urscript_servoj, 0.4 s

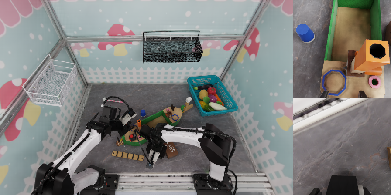R joints 62 108 73 -56 -13 -96, 124 2 45, -21 8 -97, 39 92 -1, 43. L joints -18 66 45 -30 26 29, 265 140 157, 39 -59 -70, -83 -56 1, 30. Camera -118 47 886, 63 0 -78, 0 -100 0
servoj([1.0736, 1.8879, 1.2671, -0.9747, -0.2257, -1.6697]) # right
rq_move(138) # right
servoj([-0.3136, 1.1523, 0.7777, -0.5206, 0.4589, 0.5046]) # left
rq_move(172) # left

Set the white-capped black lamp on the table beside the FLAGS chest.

servoj([1.0834, 1.9185, 1.2427, -0.9518, -0.2616, -1.6870]) # right
rq_move(255) # right
rq_move(173) # left
